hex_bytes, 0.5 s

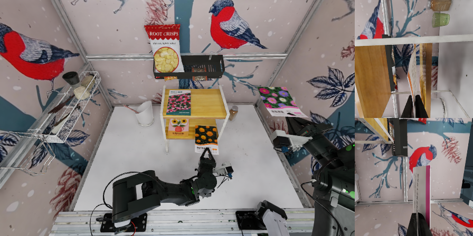R 373 357 305, -27 -3 96, 1 -100 -3, 3. L 140 607 311, 21 1 98, -3 100 0, 3. Camera 796, 0 76 65, 100 0 0

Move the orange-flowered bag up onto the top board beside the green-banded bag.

800800800800800800FFF83F7024C28538477FCFFF
